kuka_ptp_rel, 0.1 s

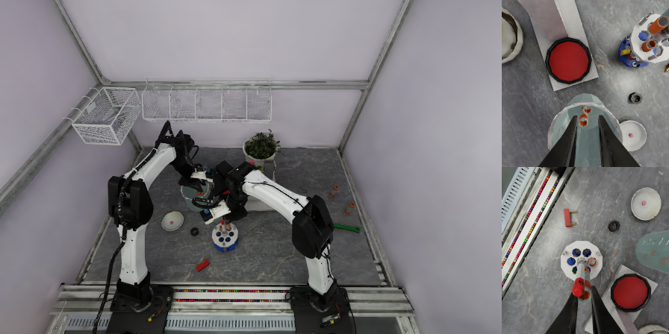R joints 47 112 102 -75 -20 -75, 229 21 158, -18 32 -93, 86 51 1, 19. L joints -13 124 114 -80 25 92, 391 141 136, -10 -41 -91, -96 27 -1, 27. Camera -132 -64 886, 64 0 -77, 0 -100 0

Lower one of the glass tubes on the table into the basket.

R: PTP_REL {A1 0.05, A2 -0.02, A3 -0.19, A4 0.17, A5 0.01, A6 0.05}
R: GRIP(0.0)
L: GRIP(25.5)
